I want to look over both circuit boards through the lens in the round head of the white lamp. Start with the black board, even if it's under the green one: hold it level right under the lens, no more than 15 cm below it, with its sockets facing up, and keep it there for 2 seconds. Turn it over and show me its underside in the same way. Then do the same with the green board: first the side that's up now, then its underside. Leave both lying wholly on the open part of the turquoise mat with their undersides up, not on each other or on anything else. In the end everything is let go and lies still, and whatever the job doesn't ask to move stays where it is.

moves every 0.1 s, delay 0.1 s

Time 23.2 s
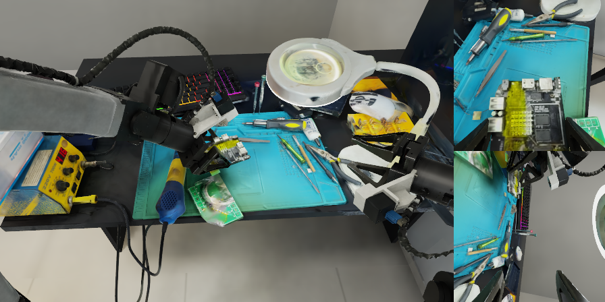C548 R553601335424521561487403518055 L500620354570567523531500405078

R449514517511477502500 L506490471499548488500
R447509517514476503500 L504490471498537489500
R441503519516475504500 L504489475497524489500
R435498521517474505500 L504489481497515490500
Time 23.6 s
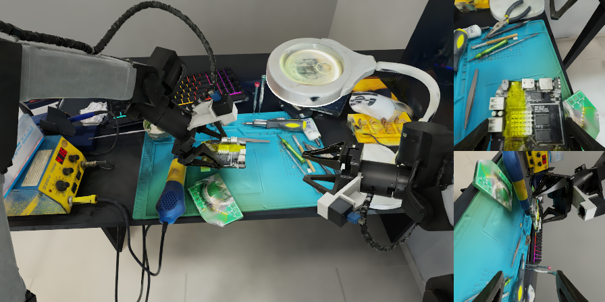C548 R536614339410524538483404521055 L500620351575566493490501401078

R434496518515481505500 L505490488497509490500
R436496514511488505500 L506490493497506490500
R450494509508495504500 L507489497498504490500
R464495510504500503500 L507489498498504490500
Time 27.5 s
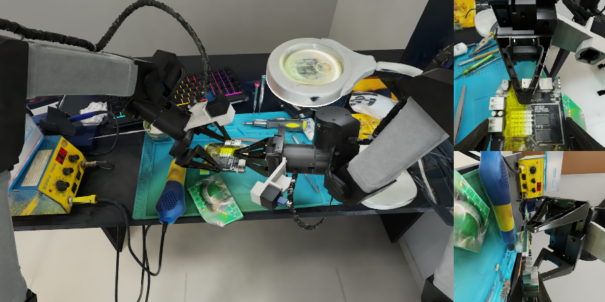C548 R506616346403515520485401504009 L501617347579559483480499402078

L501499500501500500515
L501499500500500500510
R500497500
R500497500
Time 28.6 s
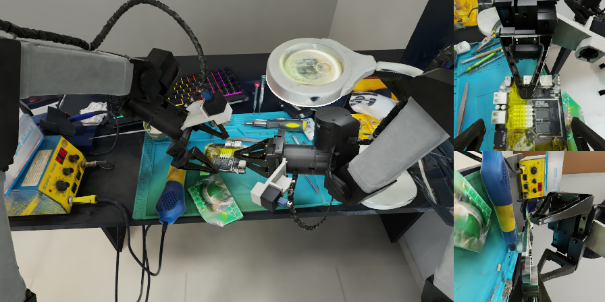C548 R506616346403516520485401505009 L499615348579560486482501402092

R532488502500503502500 L491477502507497506500
R546483507499505504500 L494485503504498505500
R555472508501508507500 L496489503504498503500
R557465505502509510500 L498488504504499501500
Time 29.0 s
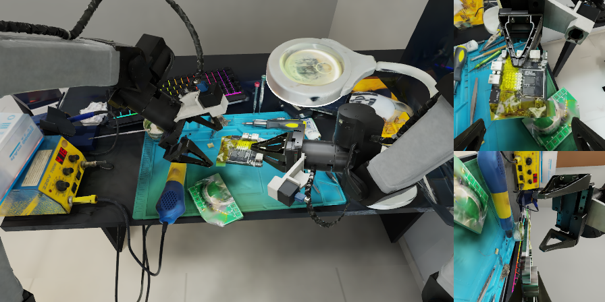C548 R517611349405513527488401504009 L497611348576564490484504401092

R550460499504509510500 L499487504504499500500
R545455497506509510500 L499487503504500500500
R532462498504507507500 L500487503504500499500
R523471499500504506500 L500488503504500499500
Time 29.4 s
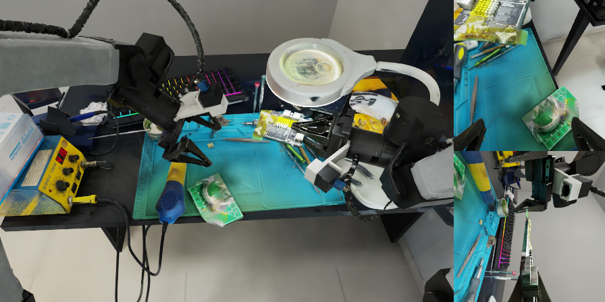C548 R534598351409501541498400498009 L496610348576565491485504401092

R511488501497501503500 L500493502
R505500501495500502500 L500498501
R501505501495500501500
R501505502495500501500
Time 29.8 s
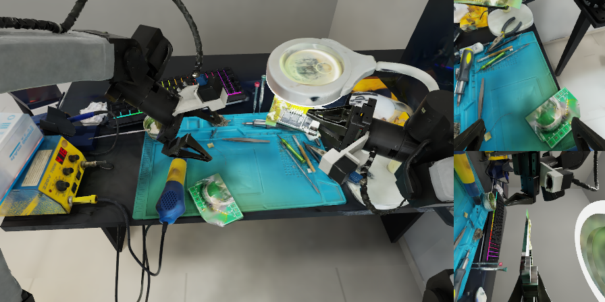C548 R538592350410497543501400495009 L496608349576565493485508401092

R501505502495500500500
R501505502496500500500
R501505502496500500500
R501502502
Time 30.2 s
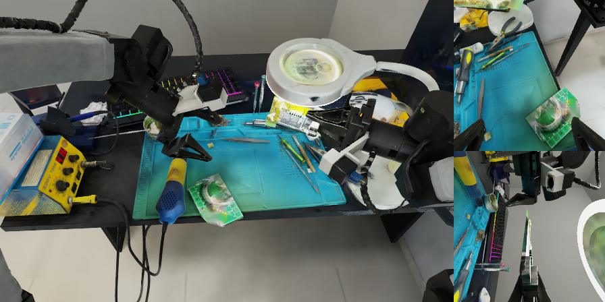C548 R538592350410498543502400498009 L496608349576565493485508401092

R501502502
R501501502
hold
hold
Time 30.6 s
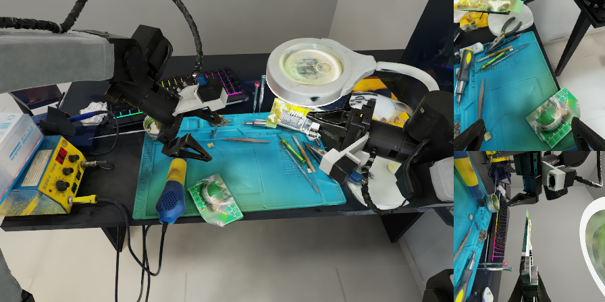C548 R538593350410499543502400500009 L496608349576565493485508401092

hold
hold
hold
hold
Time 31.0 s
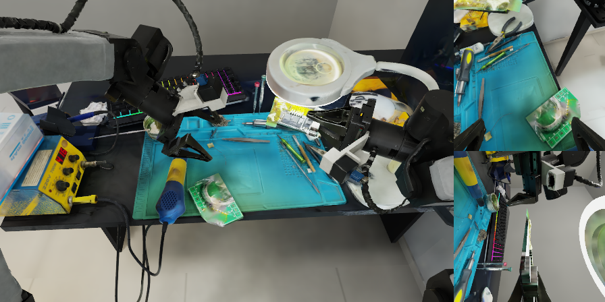C548 R538593351410498543502400500009 L497608349576564493485508401092

hold
hold
hold
hold
hold
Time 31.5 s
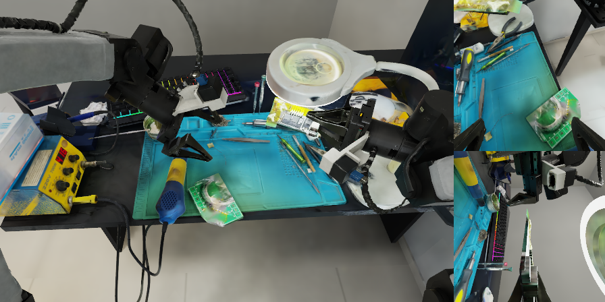C548 R538593351410499543502400500009 L497607349576564493485508401092

hold
hold
hold
hold
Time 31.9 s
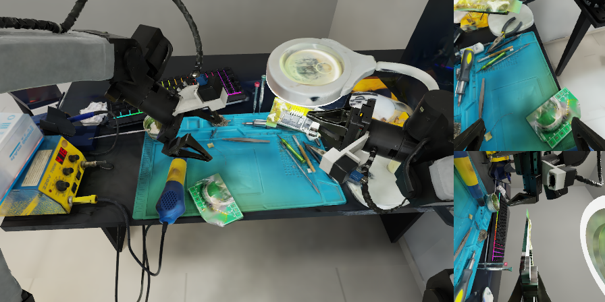C548 R538593351410499543502400500009 L497607349576564493485508401092

hold
hold
hold
hold
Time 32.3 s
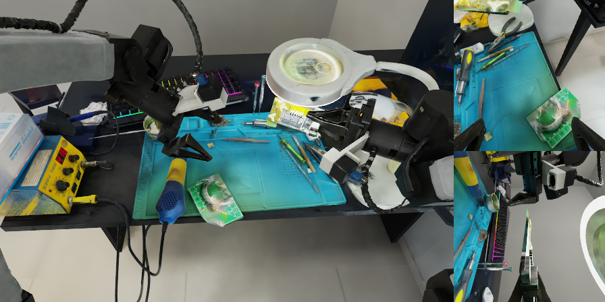C548 R538593351410499543502400500009 L497607349576564493485508401092

hold
hold
hold
hold
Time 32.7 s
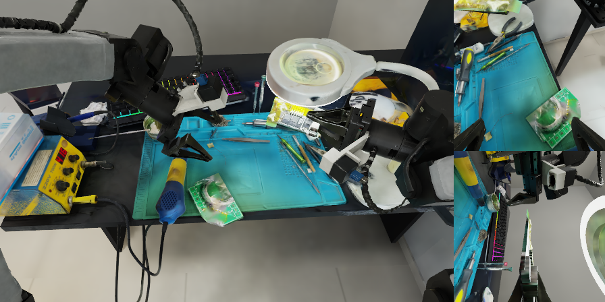C548 R538593351410499543502400500009 L497608349576564493485508401092

hold
hold
hold
hold
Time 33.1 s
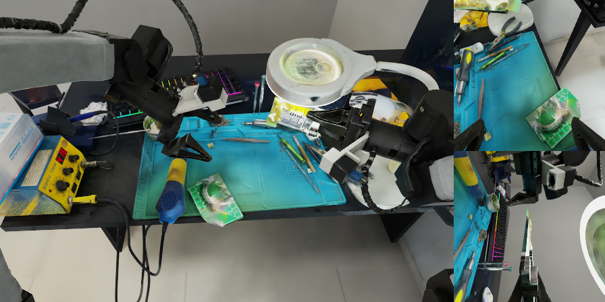C548 R538593351410499543502400500009 L496608349576565493485508401092

hold
hold
R501505495492499503500
R502510490483497506500
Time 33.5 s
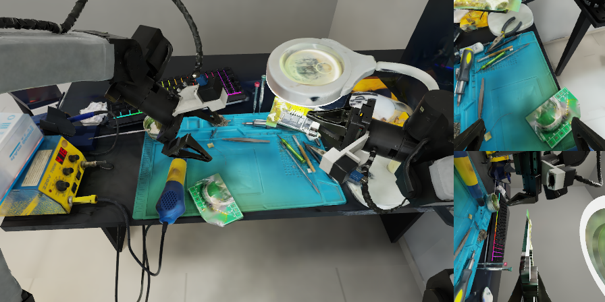C548 R538593351410499543502400500009 L496608349576565493485508401092

R504520482464496513500
R506530475448495519500
R506535476434497525500
R506533480426499530500
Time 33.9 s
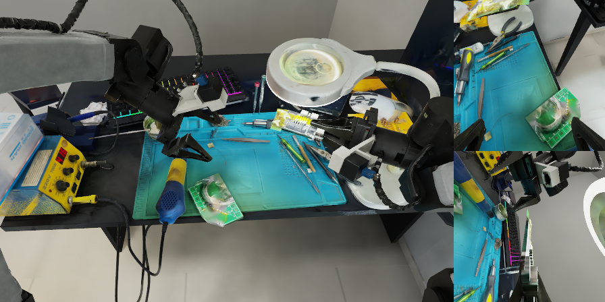C548 R540597347409501541513406531009 L496608349576565493485508401092

R504525489423503534500
R504519495422506536500
R503510502423508539500
R504505508424510540500
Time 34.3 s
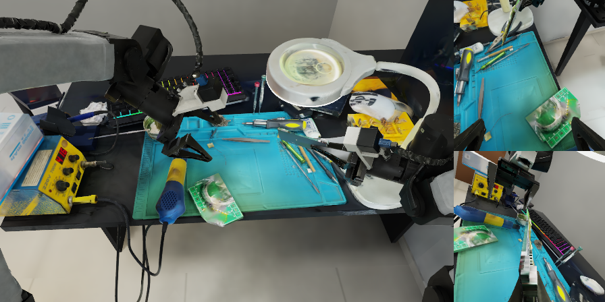C548 R542604345409504542536458583009 L496608349576565493485508401092

R503499512425511543500
R501494515425511544500
R498485515426509546500
R495478515427506547500
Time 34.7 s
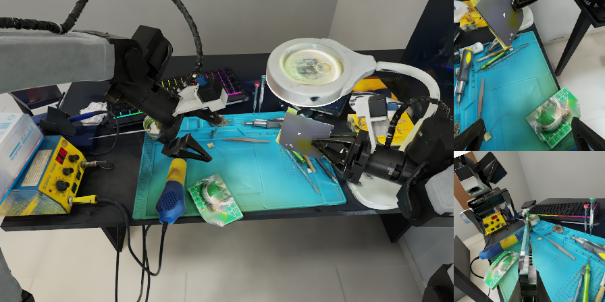C548 R543604349412504548546539580009 L496608349576565493485508401092

R491471510430502545500
R489466505432498543500
R489470499443495535500
R490477495453494527500
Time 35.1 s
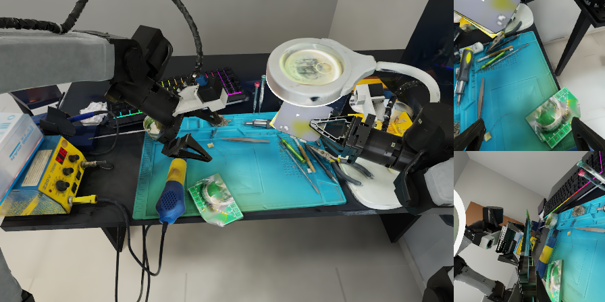C548 R541596353413500549518593533009 L496608349576565493485508401092

R492489494468495517500
R494495494481496509500
R495497496491497504500
R496496497497498502500
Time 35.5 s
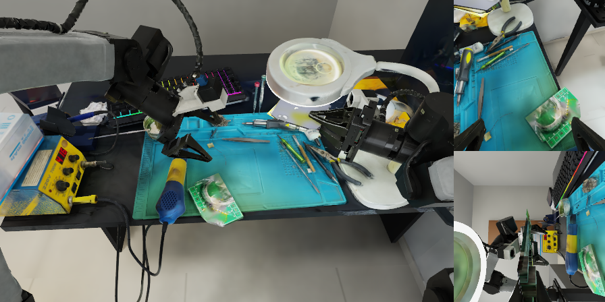C548 R540593353411500546501600501009 L496608349576565493485508401092

R496495497
R497494497
R497494497
R499495498
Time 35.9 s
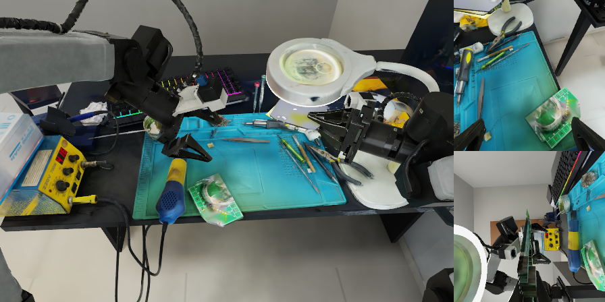C548 R540593353411501545499600497009 L496608349576565493485508401092

R499497499
hold
hold
hold
hold
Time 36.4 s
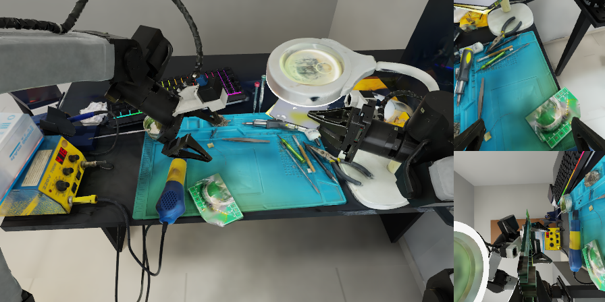C548 R539592353411500545499600498009 L496608349576565493485508401092

hold
hold
hold
hold
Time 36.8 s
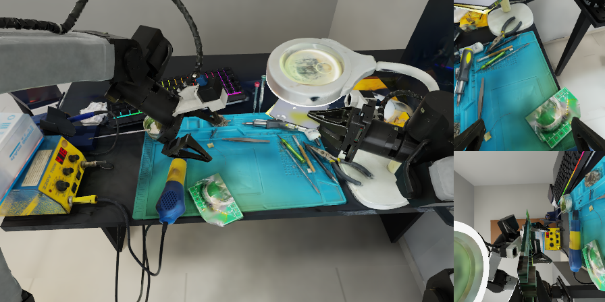C548 R539592353411500545499600499009 L496608349576565493485508401092

hold
hold
hold
hold
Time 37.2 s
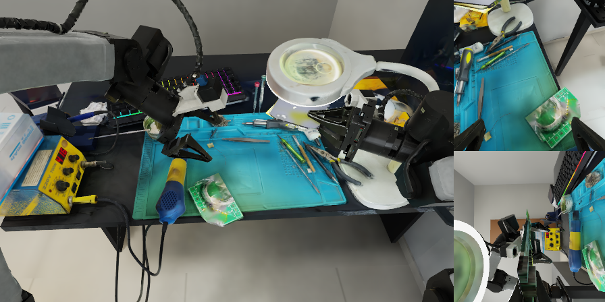C548 R539592353411500545499600500009 L496608349576565493485508401092

hold
hold
hold
hold
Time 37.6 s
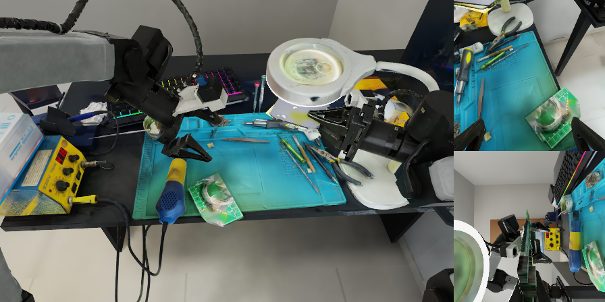C548 R539592353411500545499600500009 L496608349576565493485508401092

hold
hold
hold
hold
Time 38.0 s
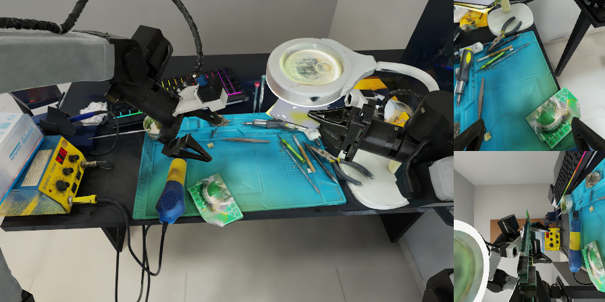C548 R539592353411500545499600500009 L496608349576565493485508401092

hold
hold
hold
R493506498499498499500
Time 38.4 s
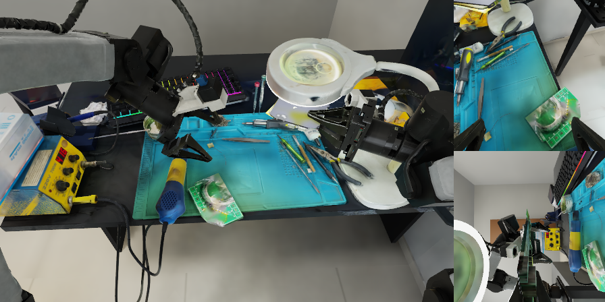C548 R539592353411500545499600500009 L496608349576565493485508401092

R487511497498496498500
R472523495497493495500
R463533494496491493500
R453544492495489490500
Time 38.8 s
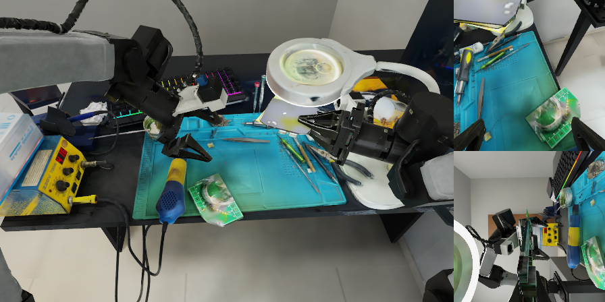C548 R533595350408502538502600500009 L496608349576565493485508401092

R449550492495488489500
R449547496496490490500
R451541500497493491500
R462528504499497493500
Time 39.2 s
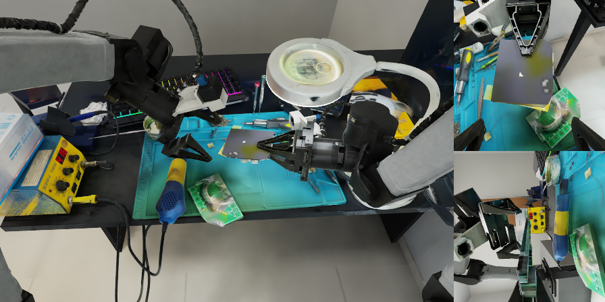C548 R515608347403512522511599496009 L496608349576565493485508401092

R472518507500501496500
R488510507500503497500
R497508506499503498500
R502505504499503499500
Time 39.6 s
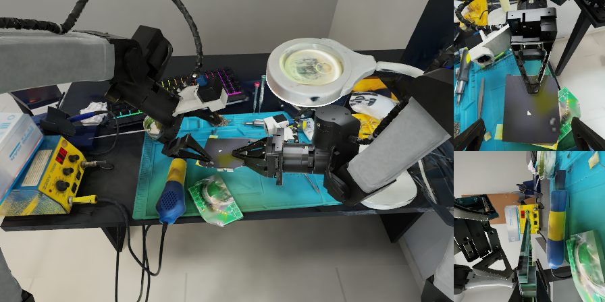C548 R505613347403516519515599497009 L496608349576565493485508401092

R502505503
R502505502
R502505502
R502504501
